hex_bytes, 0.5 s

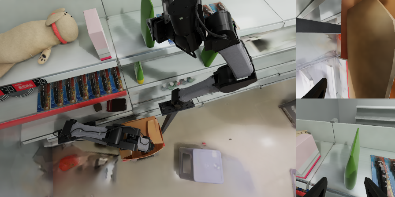R 29 333 436, -49 28 83, 86 0 51, 61. L -174 1011 79, -66 75 5, 74 64 18, 61. Camera 816, 0 92 39, 100 0 0

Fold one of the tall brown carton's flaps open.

80080080080080080059688B5278A165C874871A52
